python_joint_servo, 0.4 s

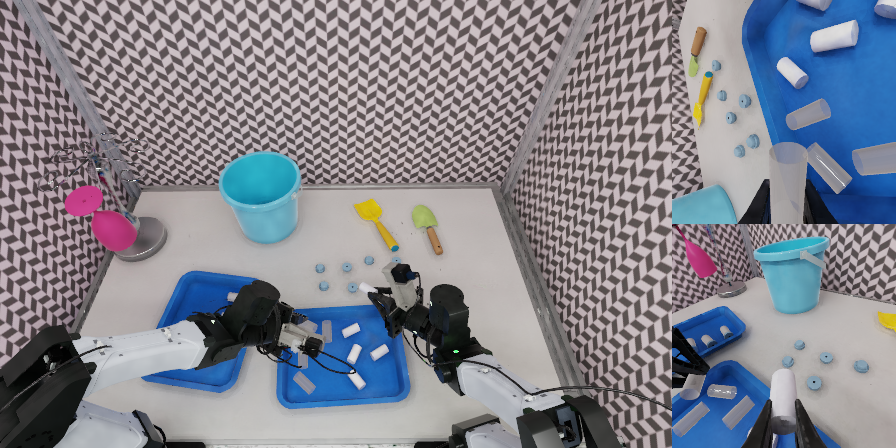R joints 16 65 16 31 -30 -1, 289 -136 145, 66 70 -27, 70 -70 -14, 16. L joints -46 83 39 0 3 71, 253 24 85, 44 -56 -70, -71 26 -65, 22. Camera -124 -63 881, 64 1 -77, 0 -100 -1
right.servo_j([0.271, 1.132, 0.278, 0.546, -0.522, -0.021])
right.gripper.move(0.016)
left.servo_j([-0.806, 1.447, 0.673, 0.003, 0.057, 1.245])
left.gripper.move(0.022)

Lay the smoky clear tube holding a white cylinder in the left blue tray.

right.servo_j([0.745, 1.549, 0.278, 1.170, -0.067, 0.182])
right.gripper.move(0.014)
left.servo_j([-0.486, 1.550, 0.455, 0.825, 0.413, 1.547])
left.gripper.move(0.017)
